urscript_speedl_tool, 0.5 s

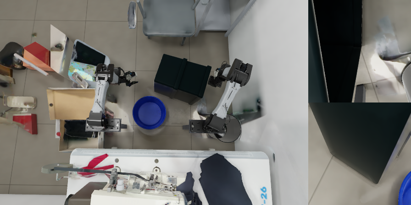R -157 1319 420, 80 55 24, 29 -1 -96, 66. L 461 1273 356, -9 100 0, 94 9 -32, 0. Camera 1705, 0 99 16, 100 0 0

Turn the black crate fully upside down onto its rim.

speedl(in_tool([-0.002, 0.004, 0.000, -0.01, 0.00, -0.01]), a=5) # right
rq_move(70) # right
speedl(in_tool([-0.001, -0.028, 0.018, 0.03, 0.00, 0.01]), a=5) # left
rq_move(255) # left
